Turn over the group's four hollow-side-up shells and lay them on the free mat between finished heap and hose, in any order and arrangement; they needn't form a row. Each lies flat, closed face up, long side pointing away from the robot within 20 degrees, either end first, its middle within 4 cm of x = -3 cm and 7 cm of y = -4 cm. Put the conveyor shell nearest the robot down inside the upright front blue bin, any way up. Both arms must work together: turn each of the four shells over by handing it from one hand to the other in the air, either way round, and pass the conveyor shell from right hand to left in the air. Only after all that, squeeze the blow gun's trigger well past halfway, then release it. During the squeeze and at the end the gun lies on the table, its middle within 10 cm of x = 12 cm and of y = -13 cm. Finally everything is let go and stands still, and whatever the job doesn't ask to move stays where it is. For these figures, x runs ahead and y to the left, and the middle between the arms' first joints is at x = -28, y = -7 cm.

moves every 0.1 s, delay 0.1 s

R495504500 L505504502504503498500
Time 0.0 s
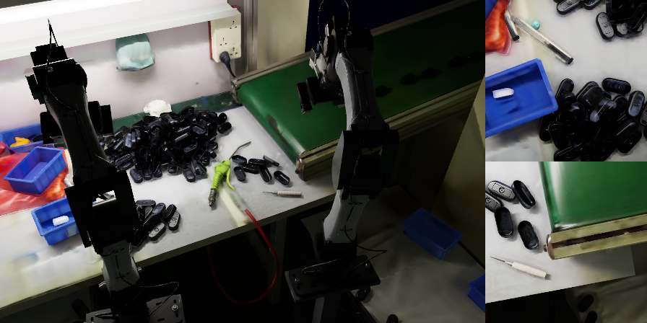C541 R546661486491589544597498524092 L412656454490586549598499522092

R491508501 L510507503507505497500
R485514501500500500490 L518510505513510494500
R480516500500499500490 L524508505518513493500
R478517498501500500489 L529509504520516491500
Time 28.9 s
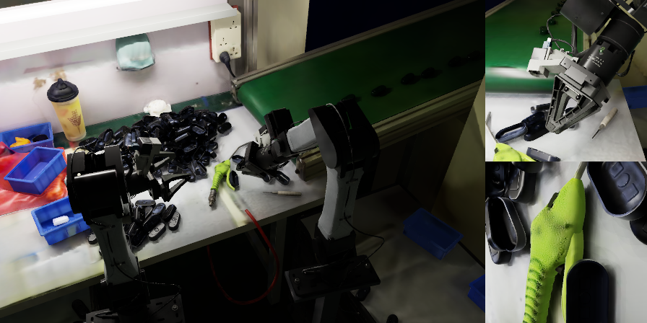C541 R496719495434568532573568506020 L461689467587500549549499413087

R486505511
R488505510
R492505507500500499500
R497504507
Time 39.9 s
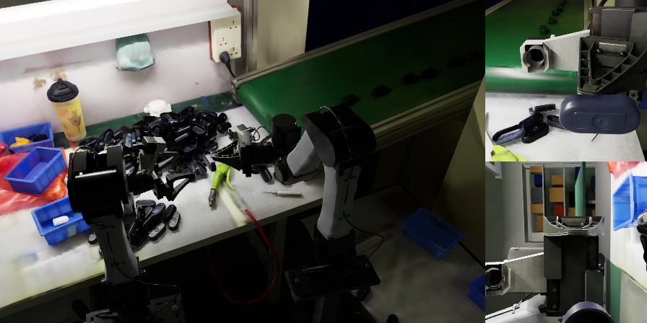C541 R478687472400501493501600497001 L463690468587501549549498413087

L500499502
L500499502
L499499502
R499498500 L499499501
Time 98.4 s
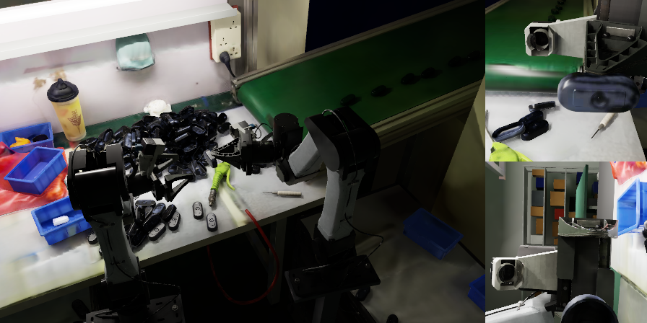C541 R478685471400500495500600502001 L463691468587500549549498413083

R497510497496498498500 L500497502
R497510497496498498500 L500497502
R497509497496498499500 L500497502
R497508497497498499500 L500497502
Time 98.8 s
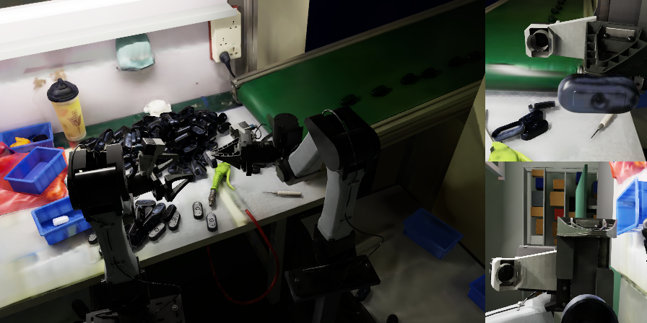C541 R478685471400500495500600501001 L463691468587501549549498413083

R497509497496498499500 L500496501
R497509497496498498500 L500496501
R497509497496498498500 L500496501
R497509497496498499500 L500496501
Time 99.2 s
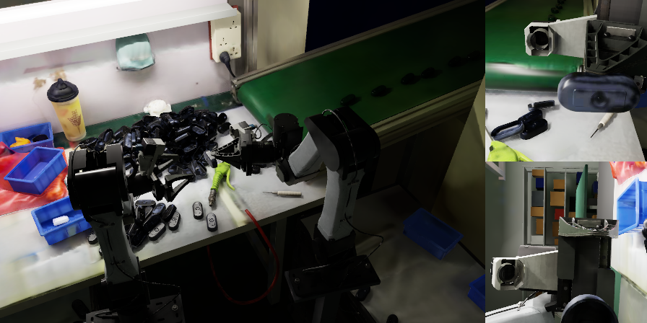C541 R478685471400500495500600501001 L463691468587501549549497413083

R497507497498498499500 L500496501
R497508497497498499500 L499496501
R497509497497498499500 L499496501
R497509497497498499500 L499496501
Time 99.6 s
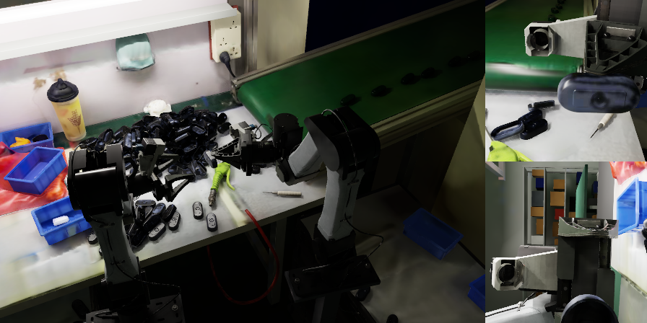C541 R478685471400500495500600501001 L463691468587501549549497413083

R497509497496498498500 L512496505502499500500
R497509497496498498500 L522496508
R497508497497498499500 L520497508501497500500
R497507497 L515497509501495500500
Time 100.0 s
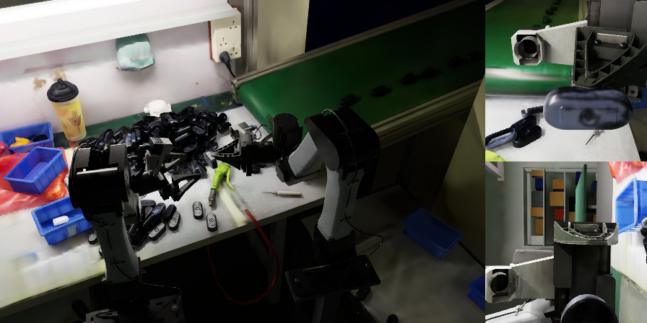C541 R478685471400500495500600500001 L468691468588501547547498412083

R497507497498498499500 L513497509501495500500
R497509497496498498500 L514497507501496500500
R497508497497498499500 L511497507501496500500
R497508497497498499500 L508497506501496499500
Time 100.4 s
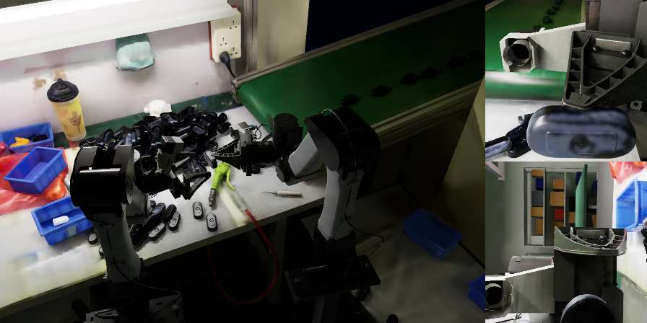C541 R478685471400500495500600501001 L474691470587501549549498413083

R497507497497498499500 L507497505501497499500
R497508497497498499500 L507498504
R497508497497498499500 L507499503
R497508497497498499500 L506499503
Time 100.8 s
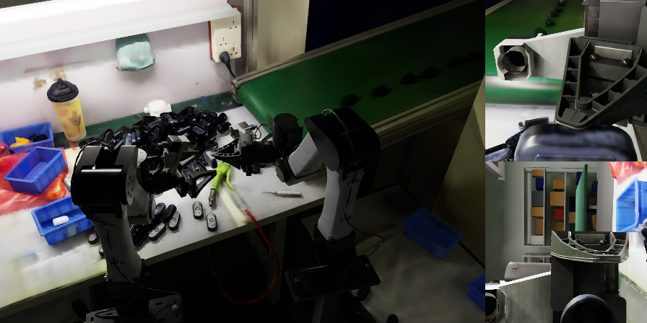C541 R478685471400500495500600501001 L477691471586500550550500414083

R497508497497498499500 L505499503
R497508497497498499500 L503499503
R498507497497499499500 L501499503
R499505498 L500499502
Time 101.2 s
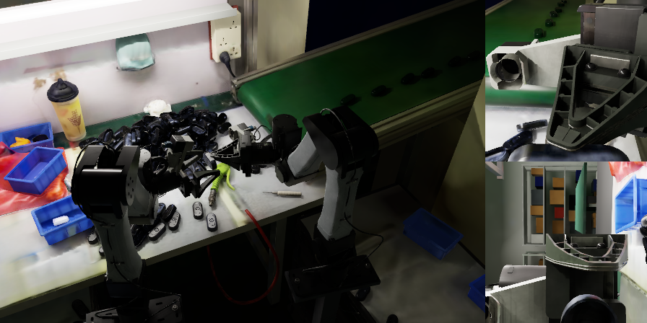C541 R478686471400501494501600500001 L479691471586500551551500414083

R499502499 L500499502
hold
hold
hold
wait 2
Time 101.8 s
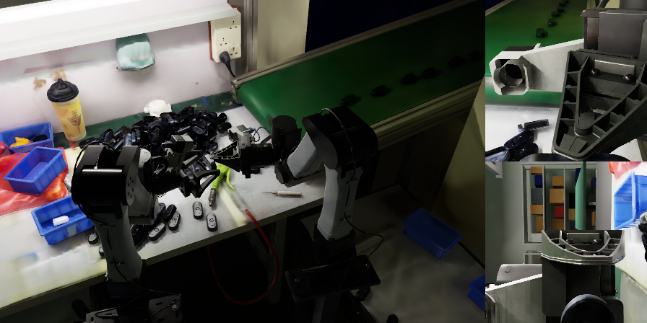C541 R478687470400501494501600499001 L478691471586500551551499414083

L500500501499499500495
L500499501500499500495
L500499501500499500492
L500499500500500500492
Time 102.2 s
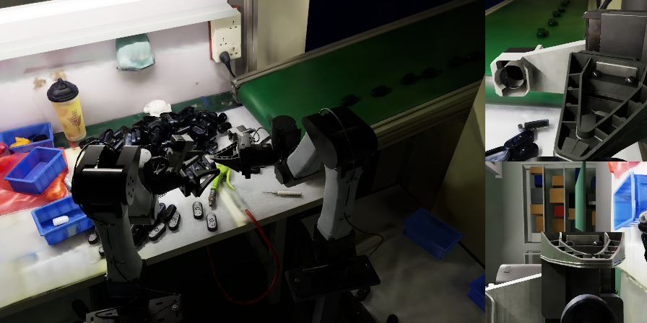C541 R477687470400501493501600499001 L479691471585500552552499415077

L500499500500500500492
L500499500500500500492
L500499500500500500492
L500499500500500500492
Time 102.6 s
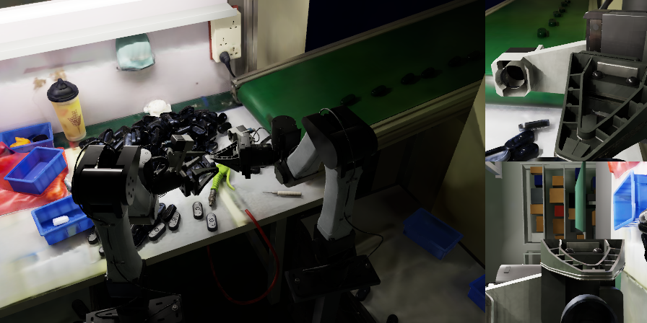C541 R477687470400501494501600498001 L479691471585500552552499415065

L499499500500500500492
L499499500500500500492
L499499501500500500492
L499499501500500500492
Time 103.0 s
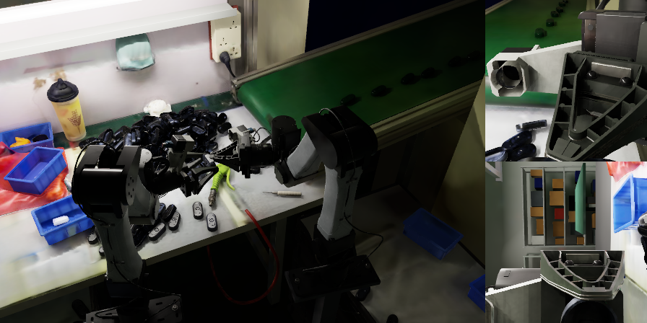C541 R477687471400501495501600498001 L479691471586500551551499414056

L499499501500499500495
L499499501500500500495
R500500499500499500517 L499499501500499500506
R500500499500499500517
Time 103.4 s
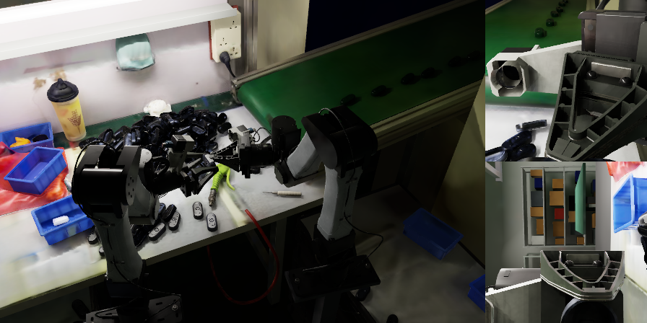C541 R477687471400501494501600498005 L479691471586500551551499414056

R500500499500499500509
hold
hold
hold
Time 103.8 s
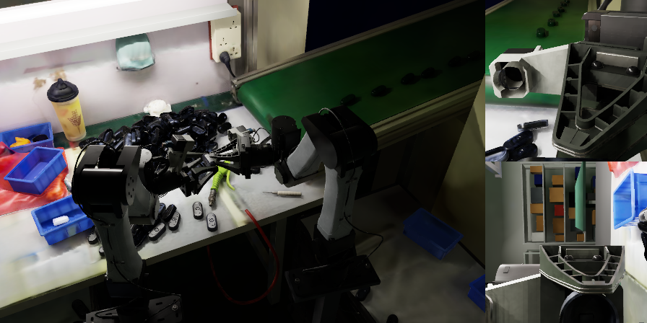C541 R477687470400501493501600498017 L479691471585501552552498415056

R514500503 L493499497500500502500
R528499504 L488499493499500503500
R533500507502501498500 L488496491499500507500
R531498510504502496500 L490495489500500510500
R522494509511502495500 L493493489502501513500
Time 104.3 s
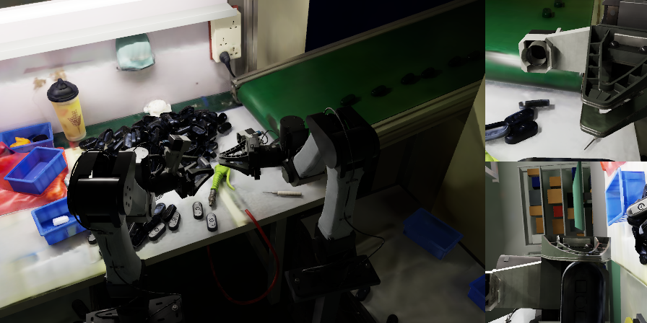C541 R485691472400505494506599488017 L476694469583512554555489417056

R515487513520502496500 L493490492505502515500
R511482519527502495500 L491492494505502517500
R510483523529503493500 L490493496506501519500
R511485529532503490500 L489494496505502521500
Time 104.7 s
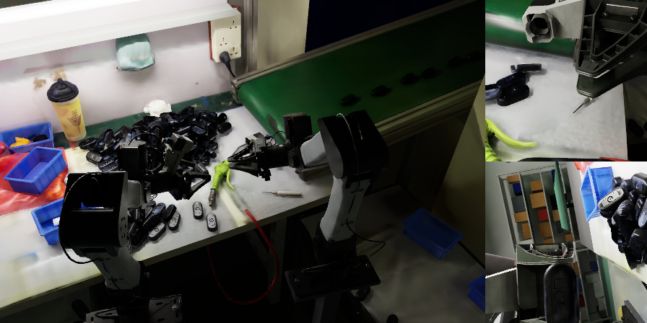C541 R489693473401515493516598486017 L474695465581530550555487418056

R511487534535504486500 L489495497505502522500
R511490539536503483500 L489495498505503523500
R511495540535502480500 L490497498504504524500
R512501541532501477500 L491499497502505524500
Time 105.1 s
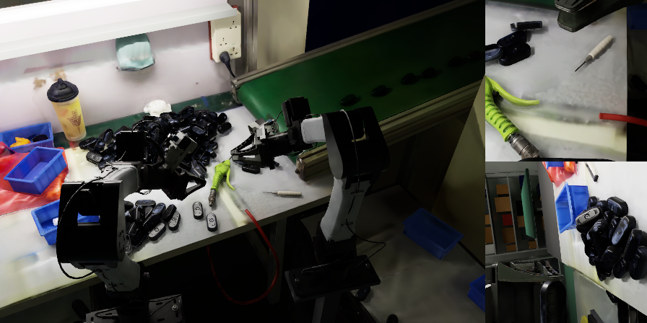C541 R491691478404529497529596502017 L471696462574548546556491418056

R512504541529501476500 L492500497502506524500
R512505540526500475500 L492502498500507523500
R512505538523499474500 L491504498499507523500
R512505536521497473500 L491507498497507523500
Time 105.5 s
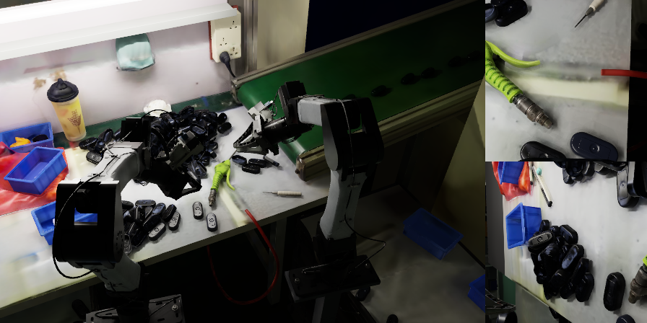C541 R494693489415553505552582521017 L468696459561570538553500415056

R510505534520496473500 L492509497496507523500
R510505533519494473500 L492509498495508522500
R511505532518493473500 L491510498494508522500
R511505532517492473500 L492510499494508521500
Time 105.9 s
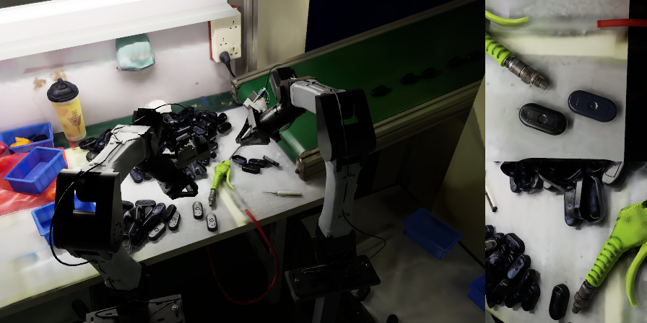C541 R496696497431572508569563534017 L466698456545585527546503411056

R511505532516491473500 L492511499494509521500
R511505531515490473500 L493511499493509521500
R512505531514489473500 L493512499493510521500
R512505530512488473500 L494512500493510520500
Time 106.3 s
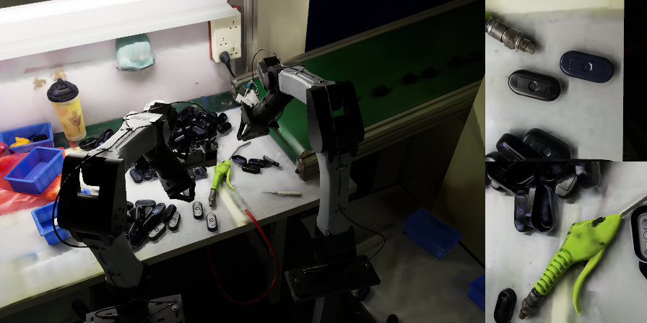C541 R497698503447585509578544545017 L465701455529594516539503408056

R512505530512488473500 L494512500492510520500
R512509530511489477500 L495512501492510518500
R511511528509490481500 L496511503493509516500
R511511525507492485500 L497509503495508513500
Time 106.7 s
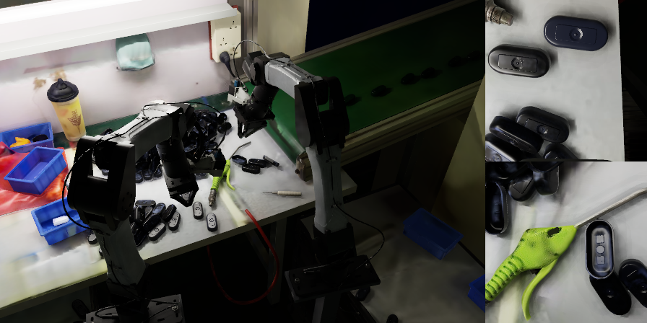C541 R499703511468594510579520558017 L464705454508600503528500404056

R509506519506494489500 L498506502497506509500
R506504513505496492500 L499508501498504505500
R504503509504498495500 L500511501498503502500
R503504508503499496500 L501513500498503501500
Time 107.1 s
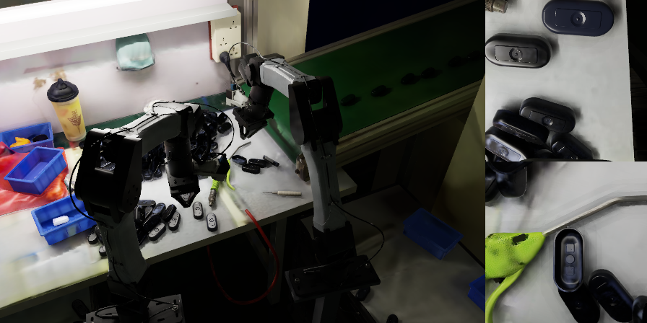C541 R500706514475596510578513562017 L463706455501600501525501403056

R502506509503499497500 L501514498498503501500
R502508508503499497500 L501516497497502501500
R502509506502499497500 L500518494496502501500
R503511504501499497500 L500520493495502501500
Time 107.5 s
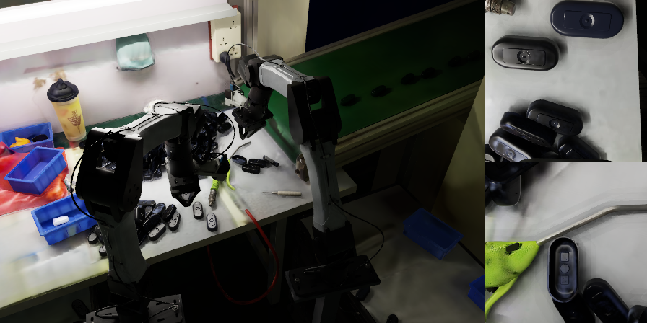C541 R499707516475596512578512562017 L463707456501600503525502403056

R504511502500499497500 L500518492495502501500
R505509501500499497500 L500515493496502501500
R505506501500499497500 L500513493496502501500
R505505501500499497500 L501513493496502500500
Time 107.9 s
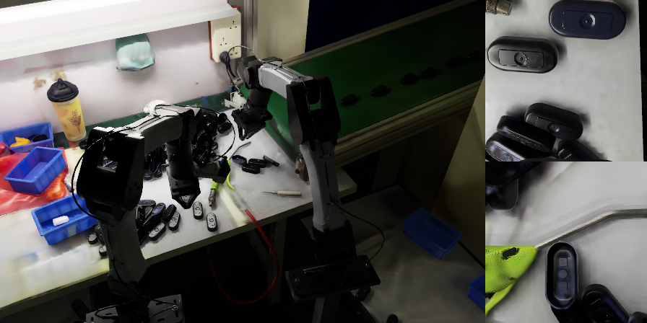C541 R499709517475596512577512562017 L463708456500600502525502403056

R505505501500499497500 L501513493496502500500
R505504501500499497500 L501513492496502500500
R505504501500500497500 L501512492496502500500
R504504501 L501512492496502500500
R505504501 L501511493496502500500
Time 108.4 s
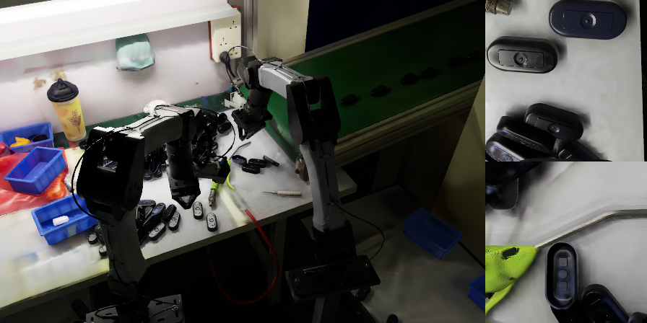C541 R499709517475596512577512562017 L463709456500600502525502403056

R505504501 L501511493496502500500
R505504501500500497500 L501511493496502500500
R505504501 L501511493496502500500
R505504501 L501511493496502500500
R504504501 L501510494496502500500
R503503501 L501507496497501500500
R502502500 L502503498
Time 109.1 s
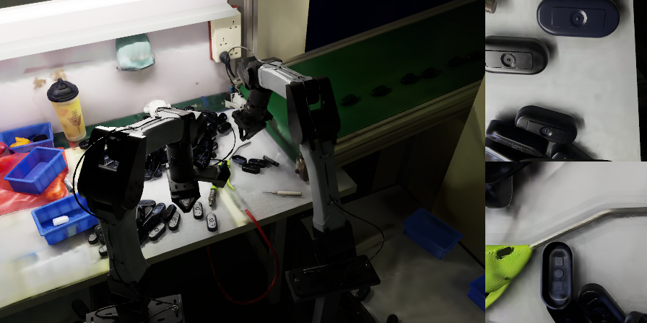C541 R500710517477596512578511562017 L463711455499600499523500403056

L502502498
L501502498
L501502498
L501502498
L501502498
L501502498
L501502499
L501501499
L501501499
L501501499
R496511502499499501500 L502513498
R491522505497499502500 L502525498
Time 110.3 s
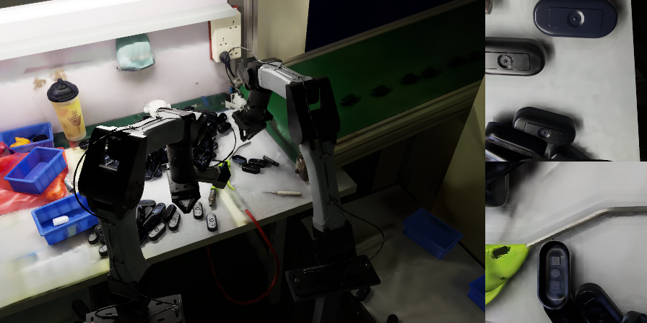C541 R500710517477597513577510563017 L463711455499600500523500403056

R489532506497499502500 L501534495
R489533505497500502500 L501533494
R489526503498500503500 L501528495
R490519502498500504500 L501522496
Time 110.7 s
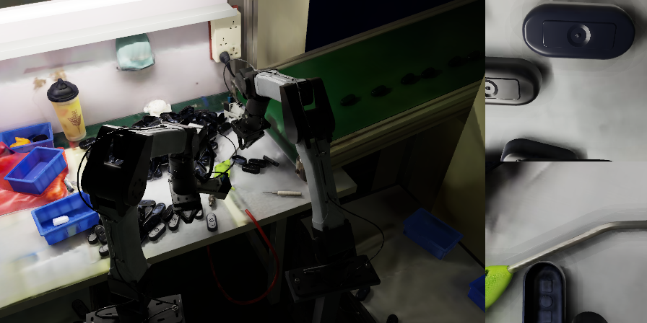C541 R499721519478597510577511563017 L463723455499600500523500403056

R491514501498500504500 L501517497
R493513500499500503500 L500514497
R494511500 L501512497
R495510499 L500511497
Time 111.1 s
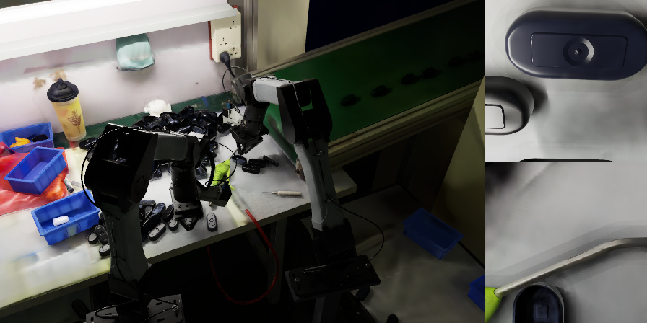C541 R498726520478597509577512563017 L463727454499600499523500403056

R495509499 L500510498
R495507499 L500507498
R496507499 L500507498
R496507500500501501500 L500507498
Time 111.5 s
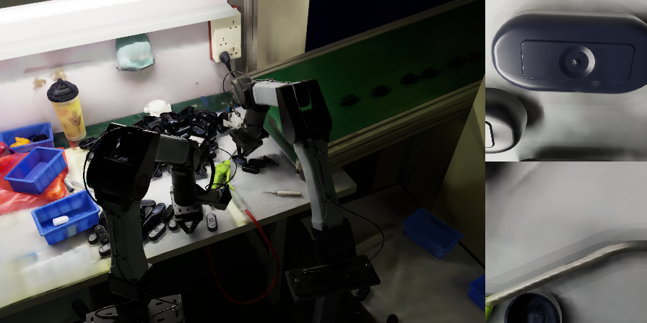C541 R498728519478597509577512563017 L463730454499600499523499403056

R496505500 L500505499
R497503501 L500503498
R497502501
R497502501
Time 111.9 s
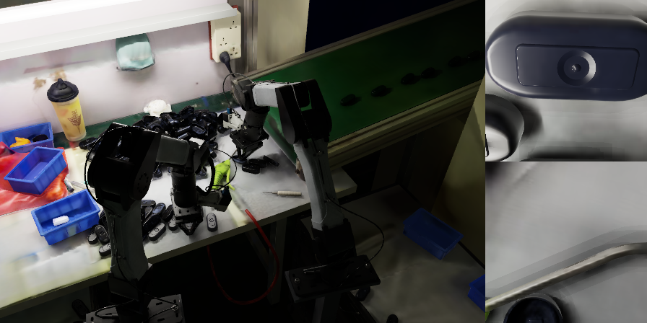C541 R498729519478597509577512563017 L463731454499600499523499403056

R497502500
R497502500
R497502501
R497502501
R497502500
R497502501
R497502501
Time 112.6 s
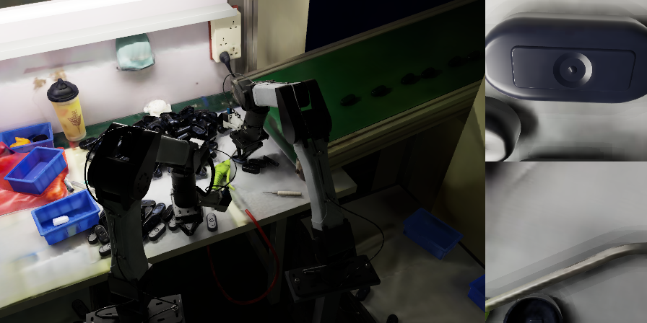C541 R498729519478597509577512563017 L463731454499600498523499403056

R497502500
R497502501
R497502501
R497502501
R497502501500501501495 L500500500500500500528
R497502501500501501495 L500500500500500500528
R498502500500501501494 L500500500500500500515
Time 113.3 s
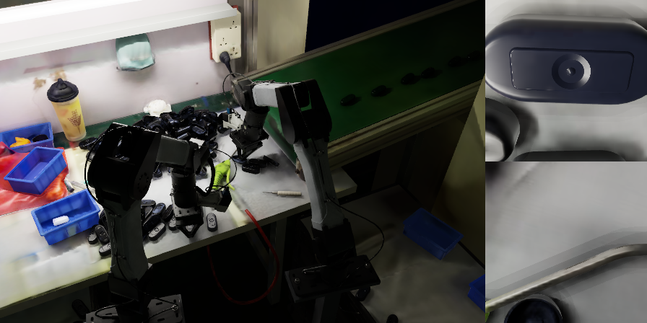C541 R498729519478597510577511563014 L463731454500600498523498403076

R498502500500501501495
R498502499499501501495
R498502499499501500495
R498501499
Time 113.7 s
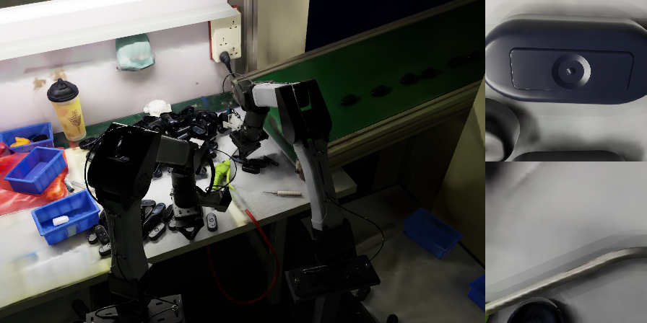C541 R498729520477597510577511563003 L463731454500600498523498403083

R498501500
R498501500
R498501500
R498501500499501501506
R498501500
R498501500
R498501500
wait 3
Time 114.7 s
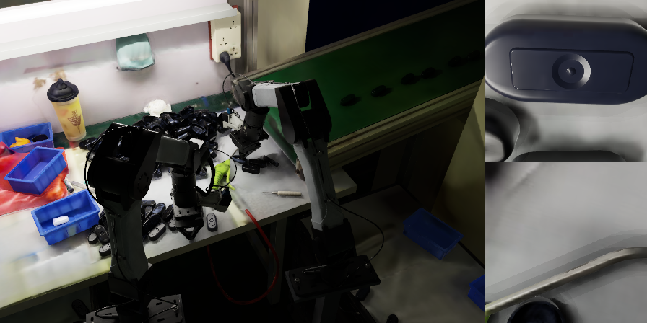C541 R498729520477597510577512563002 L463731454500600498523498403083

hold
hold
hold
hold
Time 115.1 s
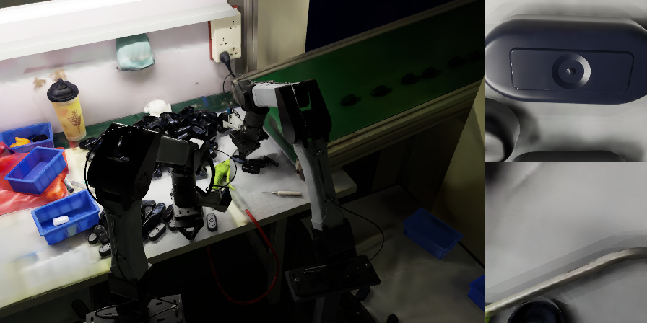C541 R497729520477597510577512562002 L463731454500600498523498403083

hold
R499491501502499501500 L501493503503500499500
R498481503505499502500 L501486506506500498500
R498474504507499502500 L502478508509500497500
R498466505508499503500 L503470510512500496500
R498454505508499503500 L503464509510500496500
R498443505508499503500 L502463506507500497500
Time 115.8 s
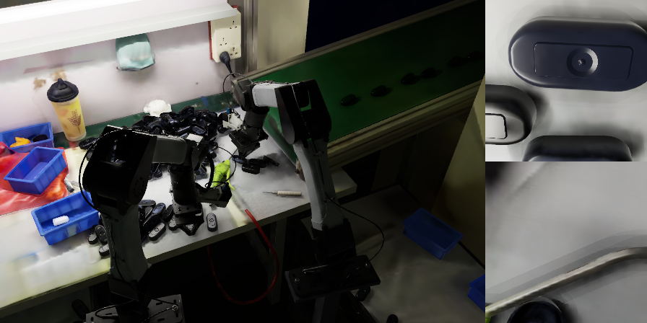C541 R497729519477597509577512562002 L464727455502600505523504403083

R496436508509502507500 L502466506507498494500
R494434511511504512500 L505466512510495489500
R493439502509507517500 L504466513512492483500
R494446494506510521500 L503468511513491479500
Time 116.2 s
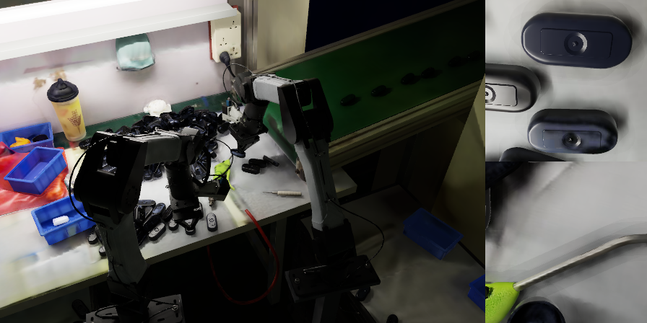C541 R496721519473596510578515561002 L464721455507599508525506403083

R494453485503511523500 L502473508512491477500
R497461480499511523500 L502477502510491476500
R498465479498511524500 L502479502509492475500
R497466478497511524500 L502477502510493475500
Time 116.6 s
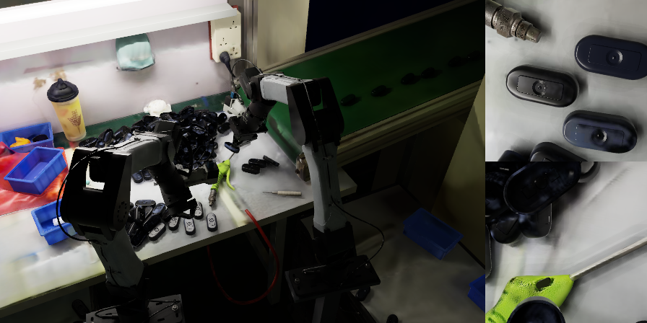C541 R492714514456589513578531554002 L463714458527594523537512408083

R496465476496510524500 L502476503510494474500
R495464476496509525500 L503476503510495474500
R495465476496508525500 L503476503510496473500
R496466475495508525500 L503475502510497473500
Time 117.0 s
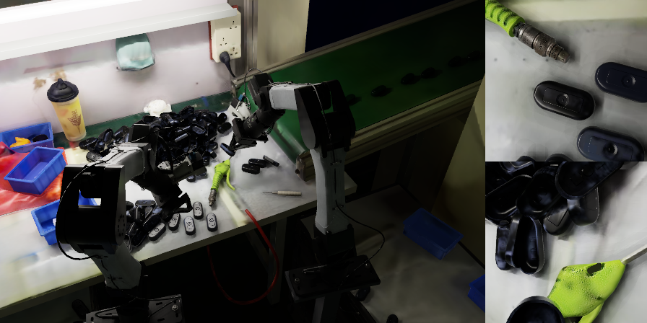C541 R489711507438578513573551545002 L461710460546582535547511413083

R496467474494507525500 L503473502510499473500
R497467473493506525500 L503472502511500473500
R497468472492505524500 L502472502512501473500
R497469472491504524500 L502471501512501472500
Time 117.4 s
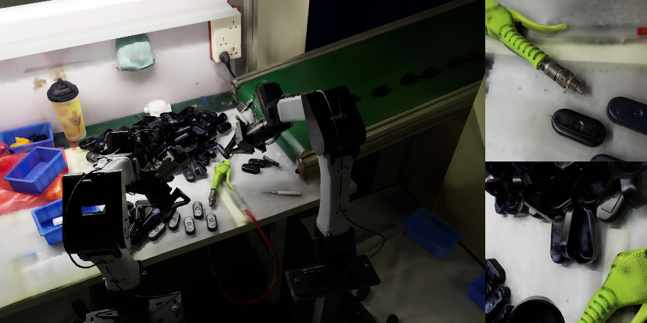C541 R486707499423562512562570536002 L459705462562564546554508416083

R496469471490503524500 L502470501512503472500
R497470470490502524500 L502470500511504472500
R497471468489501523500 L502470500510505473500
R497472466487499522500 L502473499507506472500
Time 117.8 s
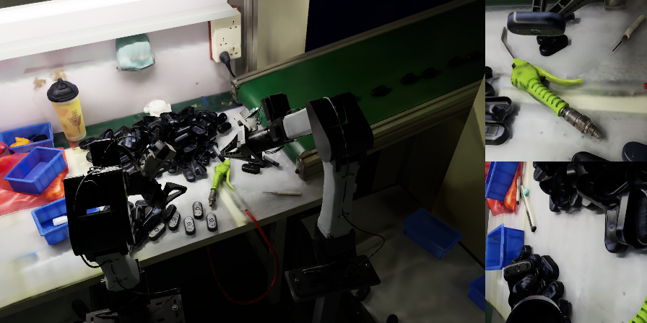C541 R483703492410543510544585528002 L457698465575538555556510418083

R497473465486498521500 L503477498505507475500
R496474464485497521500 L503481495500507477500
R495476463485496519500 L504486495496507480500
R495479463483495516500 L504489496494506482500
